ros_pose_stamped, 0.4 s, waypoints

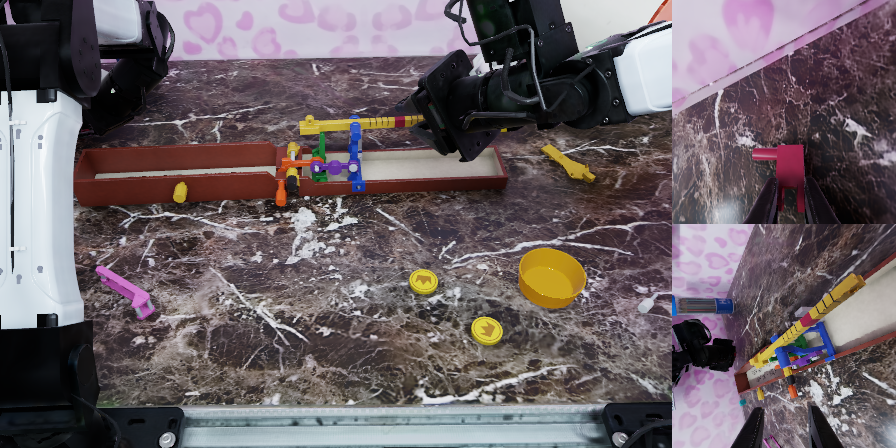R 330 -38 154, 62 53 -57, -31 -51 -81, 27. L 492 447 26, 10 74 -66, 90 -35 -25, 18. Camera -219 45 540, 70 1 -72, 0 -100 -2
right_pose: {position: {x: 0.3299, y: -0.0380, z: 0.1543}, orientation: {x: -0.837, y: 0.294, z: -0.231, w: 0.400}}
right_gripper: {position: 0.0274}
left_pose: {position: {x: 0.4919, y: 0.4470, z: 0.0262}, orientation: {x: -0.780, y: -0.474, z: -0.258, w: 0.318}}
left_gripper: {position: 0.0184}

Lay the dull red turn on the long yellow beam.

right_pose: {position: {x: 0.3035, y: -0.0660, z: 0.1517}, orientation: {x: -0.851, y: 0.360, z: -0.052, w: 0.380}}
right_gripper: {position: 0.0276}
left_pose: {position: {x: 0.5194, y: 0.3859, z: 0.0469}, orientation: {x: -0.868, y: -0.343, z: -0.281, w: 0.226}}
left_gripper: {position: 0.0123}
